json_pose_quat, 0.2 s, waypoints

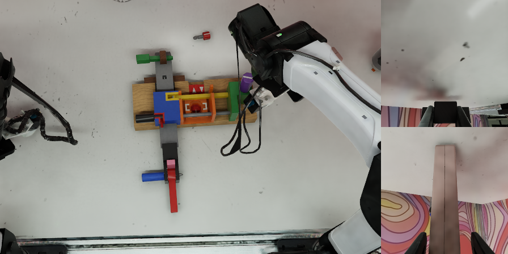R 342 -264 142, 34 -61 -72, 87 50 -1, 50. L 203 378 30, -32 39 -87, -78 -63 1, 22. Camera 0 0 854, 31 -5 -95, -3 -100 4
{"right": {"position": [0.342, -0.264, 0.142], "rotation": [0.323, 0.464, 0.802, -0.191], "gripper": 0.050}, "left": {"position": [0.203, 0.378, 0.030], "rotation": [0.109, -0.871, 0.418, 0.234], "gripper": 0.022}}

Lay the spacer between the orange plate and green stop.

{"right": {"position": [0.333, -0.256, 0.160], "rotation": [0.332, 0.463, 0.797, -0.198], "gripper": 0.051}, "left": {"position": [0.202, 0.378, 0.031], "rotation": [0.109, -0.872, 0.417, 0.231], "gripper": 0.000}}
